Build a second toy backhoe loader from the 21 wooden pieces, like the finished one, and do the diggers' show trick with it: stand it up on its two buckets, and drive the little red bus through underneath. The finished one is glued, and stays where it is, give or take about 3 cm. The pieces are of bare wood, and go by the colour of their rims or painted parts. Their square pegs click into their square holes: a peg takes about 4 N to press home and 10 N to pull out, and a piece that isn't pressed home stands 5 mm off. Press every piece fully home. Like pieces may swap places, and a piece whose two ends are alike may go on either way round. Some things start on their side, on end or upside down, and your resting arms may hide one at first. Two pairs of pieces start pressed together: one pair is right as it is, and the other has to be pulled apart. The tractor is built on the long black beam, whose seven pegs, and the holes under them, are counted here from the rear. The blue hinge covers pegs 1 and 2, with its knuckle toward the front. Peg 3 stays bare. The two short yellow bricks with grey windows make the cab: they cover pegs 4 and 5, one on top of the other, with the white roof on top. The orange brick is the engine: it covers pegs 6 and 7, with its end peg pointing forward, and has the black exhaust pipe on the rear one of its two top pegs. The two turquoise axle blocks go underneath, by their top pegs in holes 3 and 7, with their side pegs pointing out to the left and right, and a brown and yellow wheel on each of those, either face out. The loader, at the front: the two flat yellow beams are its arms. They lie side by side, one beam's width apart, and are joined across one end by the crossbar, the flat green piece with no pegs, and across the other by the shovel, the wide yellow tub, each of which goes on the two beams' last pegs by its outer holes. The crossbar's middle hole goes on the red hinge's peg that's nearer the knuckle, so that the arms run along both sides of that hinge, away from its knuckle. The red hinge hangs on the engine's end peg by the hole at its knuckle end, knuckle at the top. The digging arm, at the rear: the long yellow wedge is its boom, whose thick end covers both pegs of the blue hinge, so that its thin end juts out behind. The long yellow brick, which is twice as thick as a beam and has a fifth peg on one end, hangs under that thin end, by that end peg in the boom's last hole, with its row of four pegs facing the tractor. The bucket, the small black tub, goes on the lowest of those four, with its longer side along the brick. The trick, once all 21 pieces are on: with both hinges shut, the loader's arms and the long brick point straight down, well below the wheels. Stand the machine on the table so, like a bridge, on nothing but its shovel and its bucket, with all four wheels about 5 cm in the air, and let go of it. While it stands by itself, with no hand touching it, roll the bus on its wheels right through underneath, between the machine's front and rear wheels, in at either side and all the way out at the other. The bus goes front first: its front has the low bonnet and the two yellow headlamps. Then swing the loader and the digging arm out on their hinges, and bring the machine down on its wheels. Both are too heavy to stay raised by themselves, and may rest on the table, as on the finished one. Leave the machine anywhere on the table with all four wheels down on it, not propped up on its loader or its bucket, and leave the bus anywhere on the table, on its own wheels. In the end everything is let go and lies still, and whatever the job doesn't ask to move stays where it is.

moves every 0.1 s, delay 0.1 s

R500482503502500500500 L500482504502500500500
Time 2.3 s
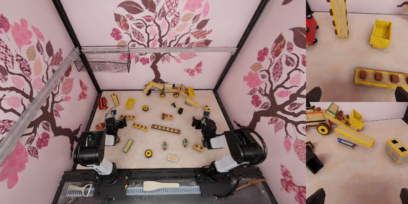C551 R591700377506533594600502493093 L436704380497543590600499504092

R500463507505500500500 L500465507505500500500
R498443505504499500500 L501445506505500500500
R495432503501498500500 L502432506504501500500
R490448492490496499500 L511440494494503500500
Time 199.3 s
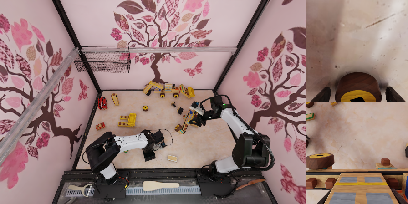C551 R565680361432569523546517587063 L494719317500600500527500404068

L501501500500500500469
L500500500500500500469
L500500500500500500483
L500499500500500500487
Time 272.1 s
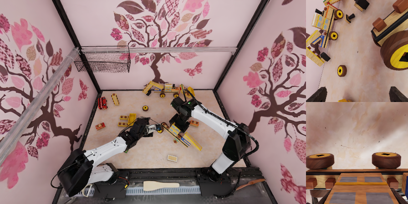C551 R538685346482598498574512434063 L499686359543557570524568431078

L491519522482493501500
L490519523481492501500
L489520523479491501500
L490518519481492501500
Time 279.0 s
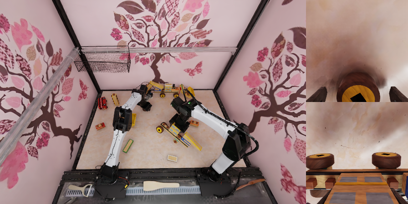C551 R538685346482598498574512434063 L487719413516597520577500436061

L500502499500500500476
L500501499500500500487
L500501499500500500487
L500501499500500500487
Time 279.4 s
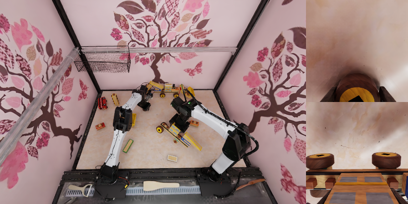C551 R538685346482598498574512434063 L487719413516597520577500436051

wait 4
L501485503502500500490
L502469506503500499490
L500457505504500498490
L498448505505500498490
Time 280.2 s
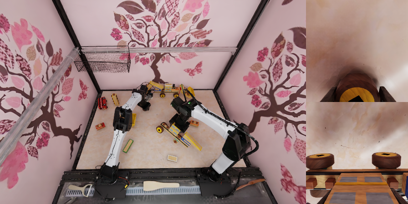C551 R538685346482598498574512434063 L487715414517596521577501436051

L495448500504500498490
L493443498504501498490
L486432493505503496490
L479424487506504494490
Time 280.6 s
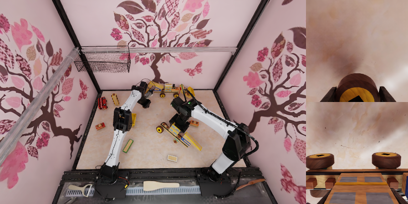C551 R538685346482598498574512434063 L487707414517596522577501436051

L472413482508506493490
L478426487508506493490
L481425488510508493490
L480432481511512492490
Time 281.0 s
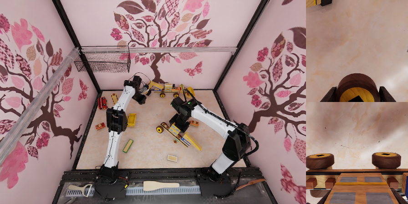C551 R538685346482598498574512434063 L478689411521594527576502435051

L472431472514515491490
L471431466519518490490
L473430471527520490490
L485441475530523492490
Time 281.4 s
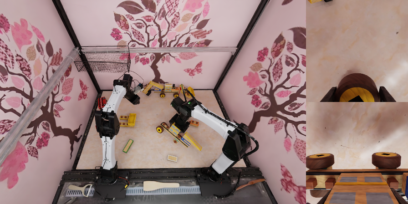C551 R538685346482598498574512434063 L469679400528592528570501428051

L496453477531525494490
L507463478531526496490
L514468477531526498490
L521468477532526499490
